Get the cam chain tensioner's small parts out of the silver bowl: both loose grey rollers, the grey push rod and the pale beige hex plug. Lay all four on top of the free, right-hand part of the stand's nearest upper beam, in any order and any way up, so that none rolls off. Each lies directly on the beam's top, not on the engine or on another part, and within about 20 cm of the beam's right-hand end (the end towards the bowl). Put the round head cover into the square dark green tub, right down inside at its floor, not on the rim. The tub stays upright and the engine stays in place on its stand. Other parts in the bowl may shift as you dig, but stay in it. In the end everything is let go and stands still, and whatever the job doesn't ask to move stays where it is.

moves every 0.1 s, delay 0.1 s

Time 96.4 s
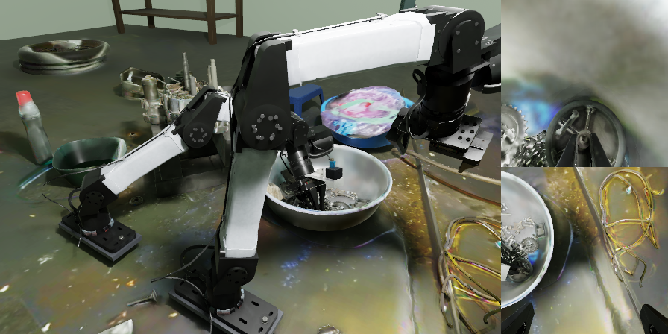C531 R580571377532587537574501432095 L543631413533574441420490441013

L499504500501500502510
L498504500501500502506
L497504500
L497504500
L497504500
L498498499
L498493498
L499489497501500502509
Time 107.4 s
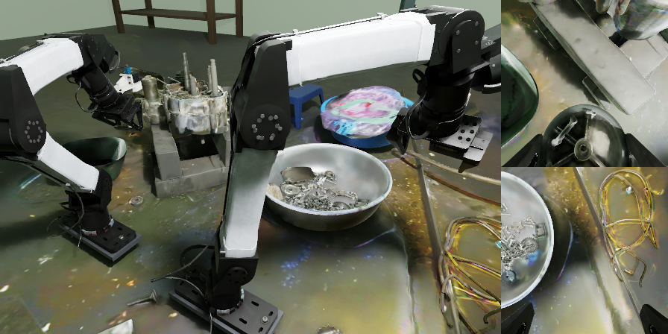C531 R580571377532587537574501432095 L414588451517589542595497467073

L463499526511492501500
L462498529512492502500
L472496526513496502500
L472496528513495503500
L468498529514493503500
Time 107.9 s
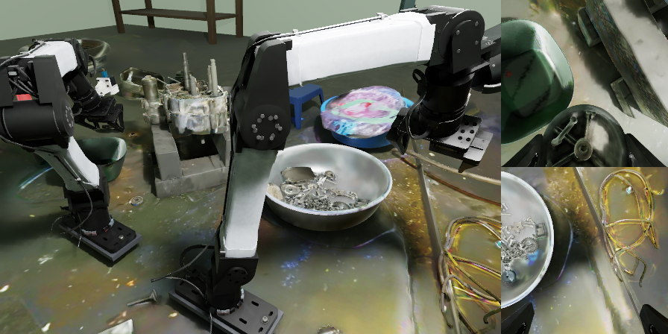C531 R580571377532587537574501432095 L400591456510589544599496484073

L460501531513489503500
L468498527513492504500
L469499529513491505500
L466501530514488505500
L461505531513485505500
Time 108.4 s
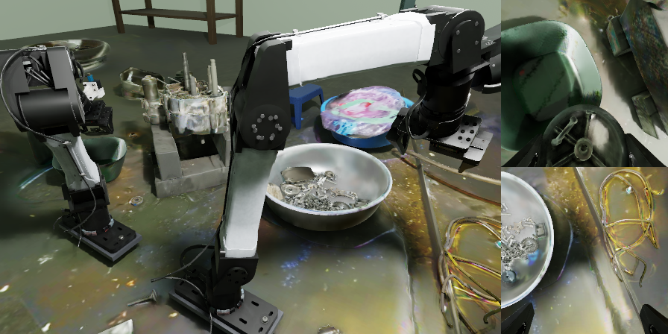C531 R580571377532587537574501432095 L389596461504588548600497498073

L458510531513482505500
L458511531514480506500
L461509529514481507500
L462511529514483508500
L462513529513485508500
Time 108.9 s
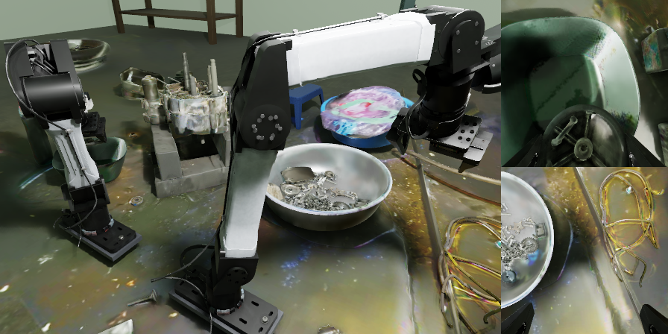C531 R580571377532587537574501432095 L378607467495587549598496517073

L467509526512488508500
L470512525512489508500
L473510524512490509500
L475511523511491508500
L478502520511493508500
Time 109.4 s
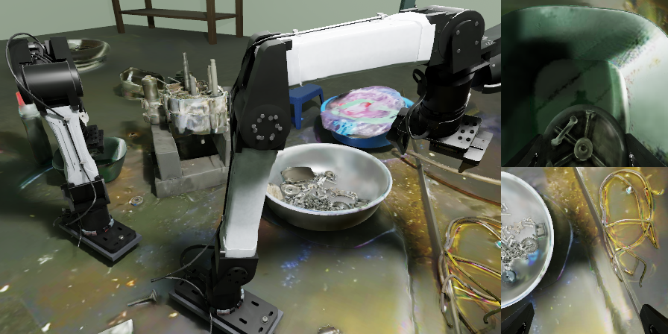C531 R580571377532587537574501432095 L372620470489587549596496529073

L480498520512494508500
L482496519512494508500
L484499517510494507500
L485499515509494507500
L485496515509495507500
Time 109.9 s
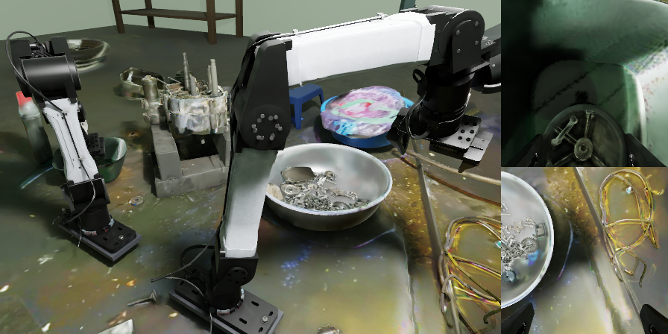C531 R580571377532587537574501432095 L369626472485586549594497534073

L486494514509495507500
L487494514509496507500
L488495514509496507500
L488495514509497506500
L489492514508497506500
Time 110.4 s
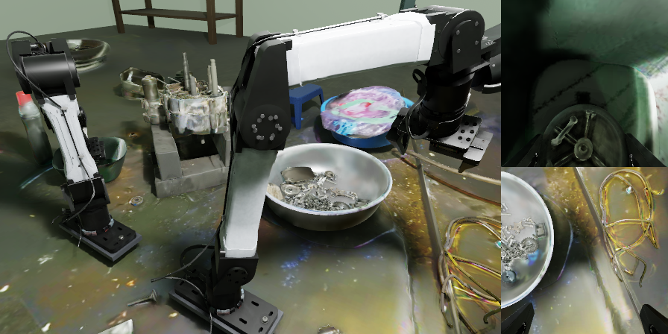C531 R580571377532587537574501432095 L368630473483585549593497537073

L490488513509498506500
L490486513509498506500
L490487512508498506500
L490487512508498506500
L491487511508498506500
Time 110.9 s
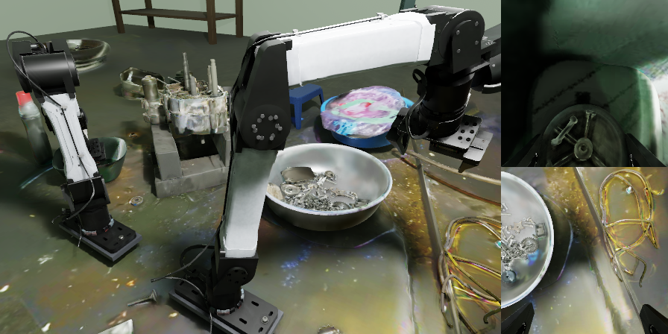C531 R580571377532587537574501432095 L368630473482585550593497538073

L491487512508498506500
L491487511508498506500
L491487511508498506500
L491487511507498506500
L491487511507498506500
L491487511507498506500
L491487511508499506500
L492487512508499506500
L492487512508499506500
L491487511507498506500
L492487511507498506500
L492487511507499505500
L492487511508499505500
L492487511508499505500
L491487511507498506500
L491488511507498506500
L491487511507498506500
L491487511508499505500
L492487511508499505500
L492490512507499505500
L493493512507499506500
L493494512507498506500
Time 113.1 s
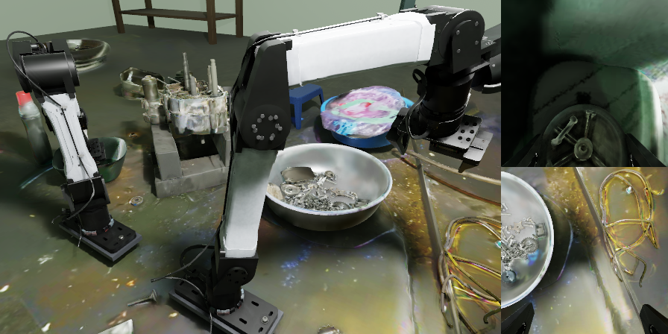C531 R580571377532587537574501432095 L367630474481585550592498538073

L494495513508498506500
L494495513508498506500
L493495513508498506500
L492495513508498506500
L492494514509498506500
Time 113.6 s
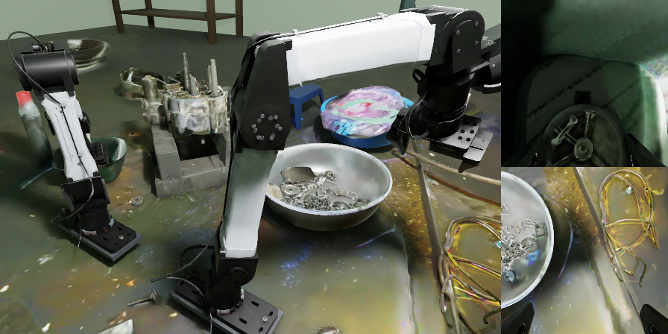C531 R580571377532587537574501432095 L369634474482585549593498538073

L492494514509498506500
L492494514508498506500
L492494514508498506500
L492494513508499506500
L492497511507499505500
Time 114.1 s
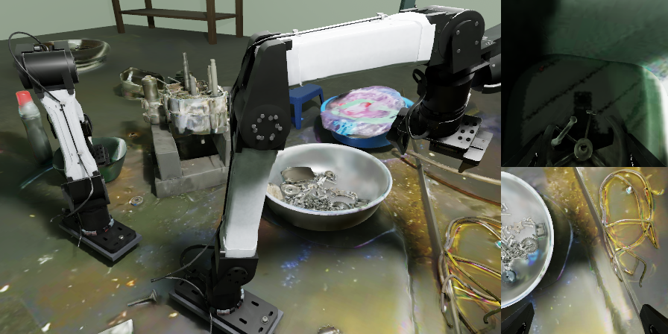C531 R580571377532587537574501432095 L369636475481584550593498538073

L493499509507499505500
L500500500500500500500
L500500500
hold
hold
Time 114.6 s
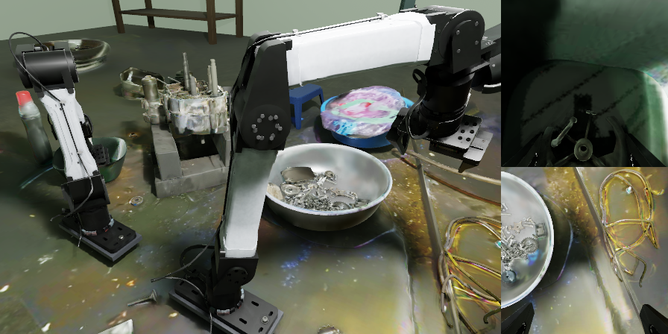C531 R580571377532587537574501432095 L368636476481584551593498538073

L500500500501500501515
L500500500501500501515
L499499501501500501510
L497496503503500502500
L497496504503500502500
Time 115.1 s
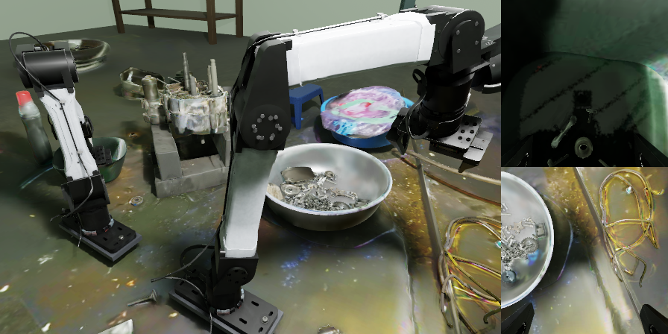C531 R580571377532587537574501432095 L369637475482585549593498538087

L497496504503500502500
L498496504503500502500
L498496504503500502500
L497496504503500502500
L497496503503500502500
L497496504503500502500
L498496504503500502500
L498496504503500502500
L497496504503500502500
L497496504503500502500
L497496504503500502500
L497496504503500502500
L497496504503500502500
L498496504503500502500
L498496504503500502500
L498496503503500502500
L497496503503500502500
L497496503503500502500
L498496503
L498496503
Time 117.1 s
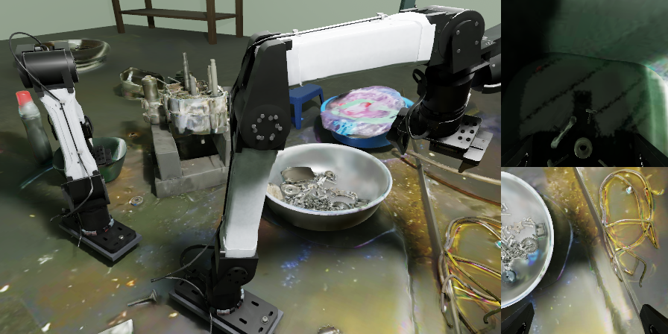C531 R580571377532587537574501432095 L369637475482585550593498538087

L498496503
L498496503
L499496503
L499496503
L498496503
L498496503
R497502505500497500500 L498491502
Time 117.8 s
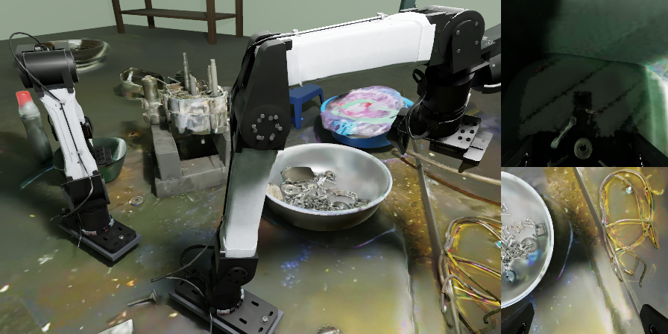C531 R580571377532587537574501432095 L369637475481584550593498538087

R494504509500495500500 L498486502
R488508518501490500491 L498475501
R482510526501485500491 L498466501
R477509534502480499486 L498457502
R475506538503478497491 L497453503
R478502533504481496495 L498460501
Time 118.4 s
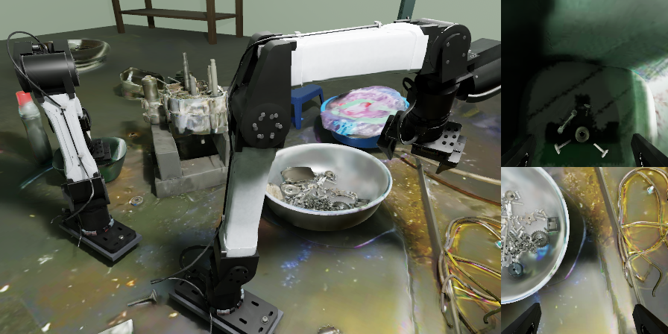C531 R575577385524589540582503443080 L369629475481584551593498538087

R478503534504480496490 L500462498
R478504535505480497490 L501461496
R480504532504481497495 L500463497
R478506533504480498490 L500458498
R477508534504479498490 L500457497
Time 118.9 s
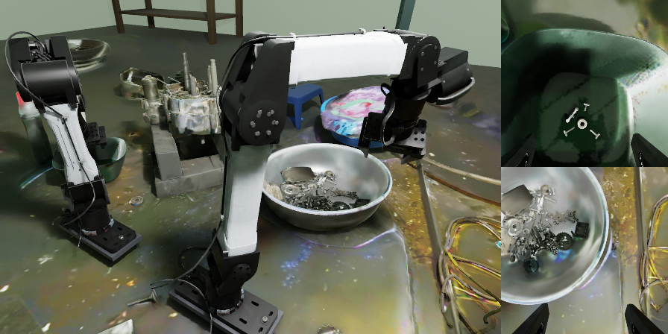C531 R567581398515588546593503465066 L369616475481584552593498538087

R480507529504481498495 L500462497
R479512530504480499490 L499464497
R479515531504478499490 L500468496
R482515526504482500495 L500474497
R481520529504479501491 L499475499
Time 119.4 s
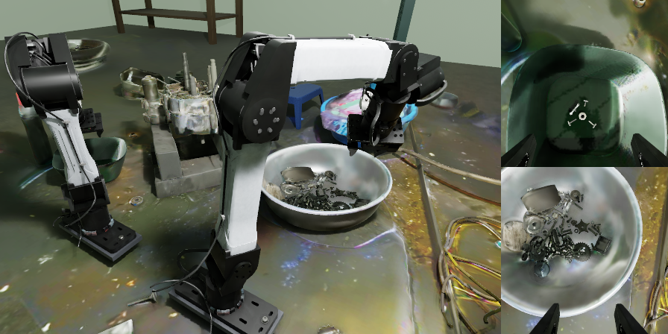C531 R560585409505586550599501488050 L369605474481584550593498538087

R481524529503478501491 L499477499
R485521523503482501494 L498479500
R482525525503482502493 L498480502503500502500
R482527525503483502493 L498482503503500502500
R485522521503486502500 L497484503504500502500
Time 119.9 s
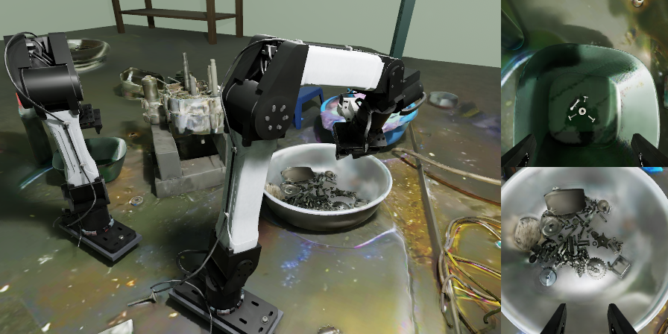C531 R554592418494585552599501510037 L370603472482585549593498538087

R484528522502491502500 L497484503504500502500
R485530521502495501500 L497485504504500502500
R487527518502497502500 L497485504504500502500
R488530519 L497484504504500503500
R492534519 L497484504504500503500
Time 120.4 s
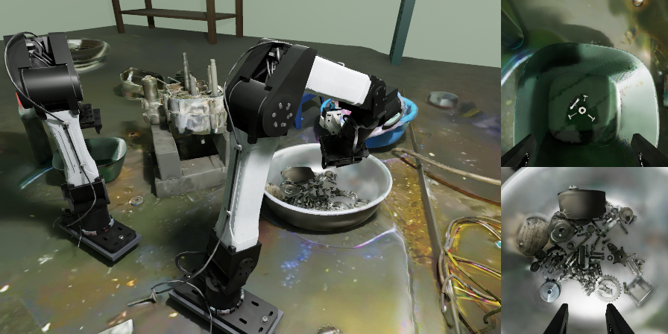C531 R548603425488585551598501522035 L370603472482586548593498538087

R493532515 L497484504504500502500
R493535515 L497484504504500503500
R497533513 L497484504504500503500
R496533511 L497484505504500503500
R497525508 L496484504504500503500
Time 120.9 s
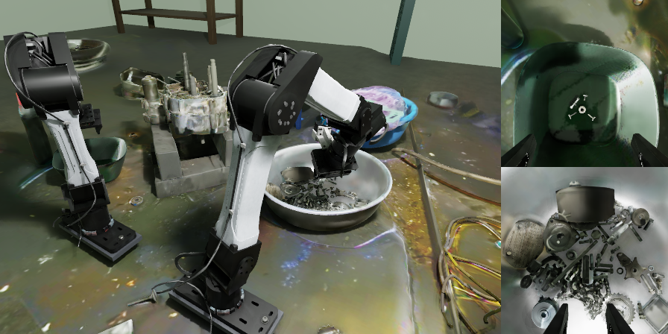C531 R545615430487584552598501522035 L370603472483586548593498538087

R499521506 L496484504505500503500
R500518506 L496484504504500503500
R498520504 L497484505504500503500
R496521502 L497484505505500503500
R496519501 L496484505505500503500
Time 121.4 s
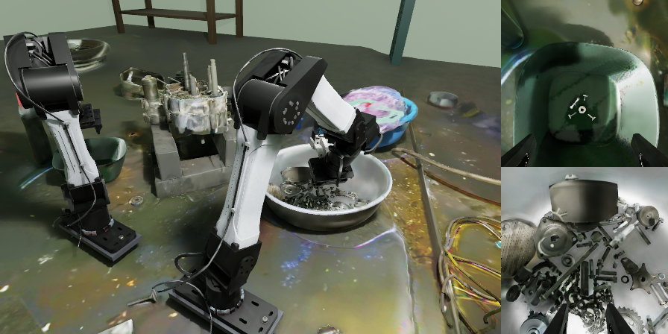C531 R545621432488584553598500522035 L370603472483586548593498538087

R497516501 L496484504504500503500
R497516501 L497484505504500503500
R496516501 L497484505505500503500
R495516500 L496484505505500503500
R495514499 L496484504504500503500
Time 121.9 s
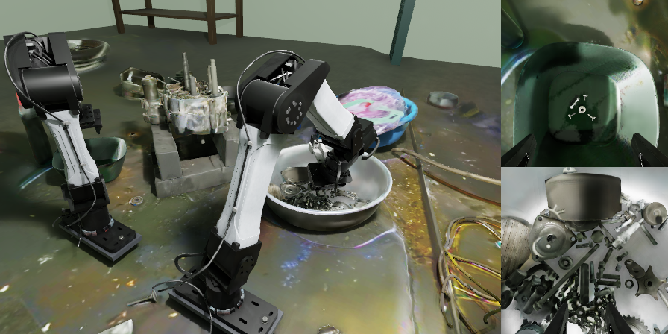C531 R545625433488584554598500522035 L370603472483586548593498538087

R496511499 L497484505504500503500
R496509499 L497484505505500503500
R496508498 L496484505505500503500
R496508498498501502500 L496484504505500503500
R496509498498501502500 L497484505504500503500
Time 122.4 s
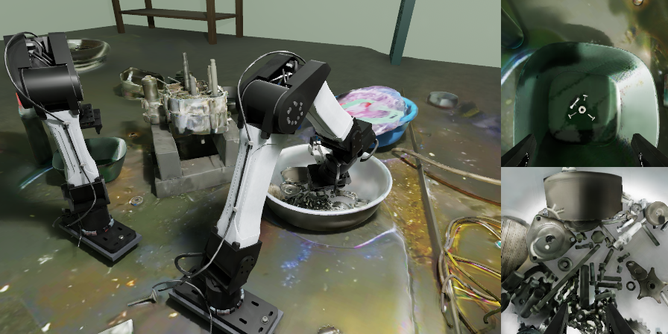C531 R545626434489583554598500521035 L370603472483586548593498538087

R496509497498501502500 L497484505504500503500
R495509497498501502500 L496484505505500503500
R495508497497501502500 L496484504504500503500
R495507498498501502500 L496484504504500503500
R496507498498501502500 L497484505504500503500
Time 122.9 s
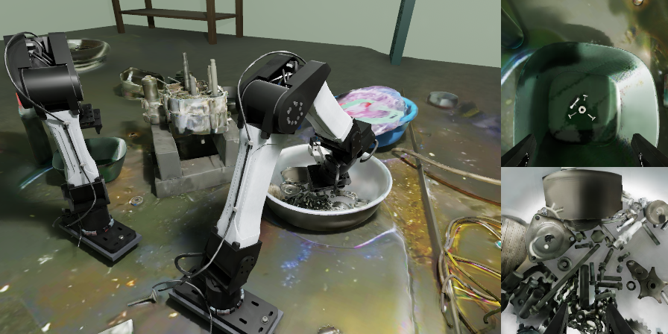C531 R545626434489583554598499521035 L370603472483586548593498538087

R496507498498501502500 L497484505504500503500
R496507497498501502500 L496484505504500503500
R496507497498501503500 L496484504505500503500
R495507497498500503500 L496484504505500503500
R495507497498500503500 L497484505504500503500
R495507497498500502500 L497484505504500503500
R495507497498500503500 L497484505504500503500
R495507497498501503500 L496484504504500503500
R495507497498500503500 L496484504504500503500
R495507497498500503500 L496486504504500502500
R495507497498500502500 L497489503503500502500
R495507497498500502500 L498489503503500502500
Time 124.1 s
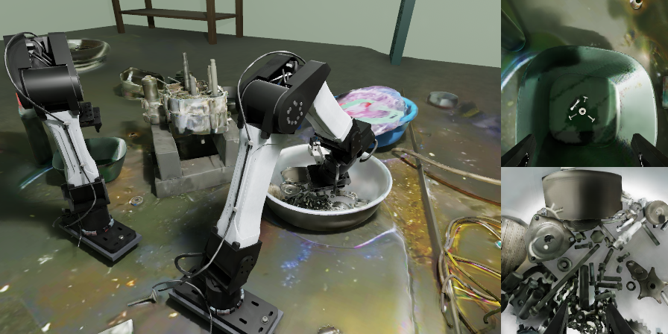C531 R545626434489584554598499521035 L370601473482585549593498538087

R495507497498500503500 L498489503503500502500
R495507497498500503500 L498489503503500502500
R495510498498500503492 L498489503503500502500
R496513498498500502492 L497489503503500502500
R496513498498500502500 L498491502503500502500
R496515499498500502492 L499494501
R496516499498500502492 L499497501
R496515499498500502500 L499498501
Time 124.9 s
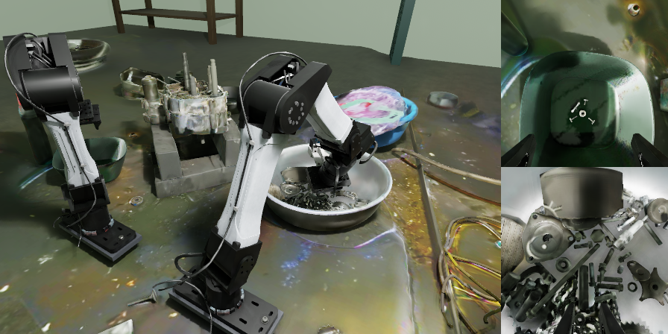C531 R545628434489584554598499521022 L369599473481584551593498538087

R495516498498500502500 L499499501
R495515498 L499498501
R495516498498501502500 L499498501
R495517498498501502500 L499498501
R496517498498501502500 L499498501
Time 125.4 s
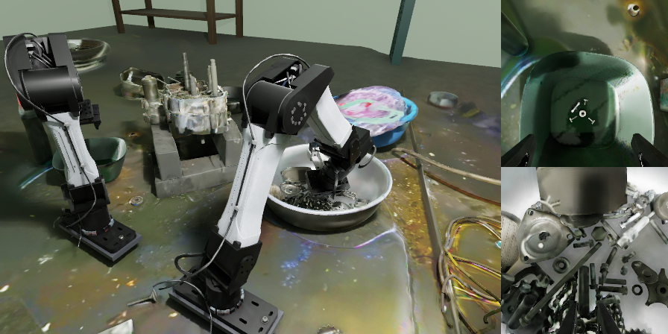C531 R545631434489584554598499521020 L369599473481584551593498538087

R496517498498500502500 L499498501
R496514498498500502500 L499499501
R496511498 L499498501
R495509497 L499499501
R495508497 L499499501
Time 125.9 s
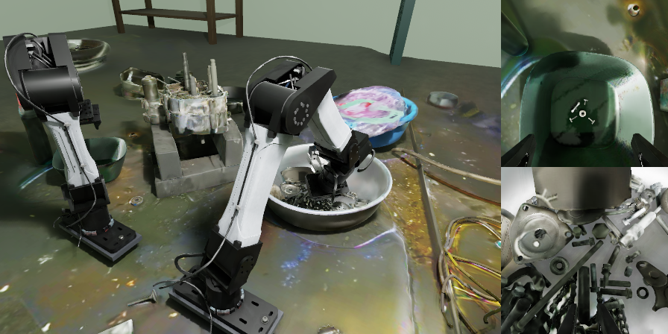C531 R545633434489584554598499521020 L369599473481584551593498538087

R495508497498500502500 L499499501
R495508497498500502500 L499498501
R495508497498500502500 L499498501
R495508497498500502500 L499499501
R495508497498500502500
R497506498 L499499501
R498503499
R499502499 L499499501
